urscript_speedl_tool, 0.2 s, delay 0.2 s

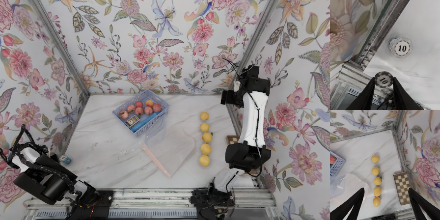R 344 563 513, 10 88 46, 98 0 -22, 92. L -566 800 260, -8 99 11, 81 0 58, 38. Camera 880, 0 77 64, 100 0 0

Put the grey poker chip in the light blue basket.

speedl(in_tool([0.000, 0.000, 0.000, 0.00, 0.00, 0.00]), a=5) # right
rq_move(3) # right
speedl(in_tool([0.002, -0.001, 0.000, 0.00, 0.00, 0.00]), a=5) # left
rq_move(180) # left
